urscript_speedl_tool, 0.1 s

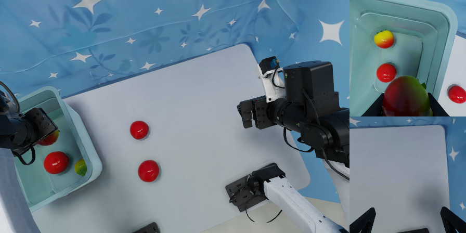R 215 510 174, -14 87 47, 96 0 28, 94. L -357 532 107, -24 95 22, 76 4 65, 56. Camera 754, 0 96 26, 100 0 0

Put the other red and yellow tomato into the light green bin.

speedl(in_tool([0.000, 0.000, 0.000, 0.00, 0.00, 0.00]), a=5) # right
rq_move(1) # right
speedl(in_tool([-0.046, -0.094, 0.295, 0.15, -0.10, -0.39]), a=5) # left
rq_move(214) # left
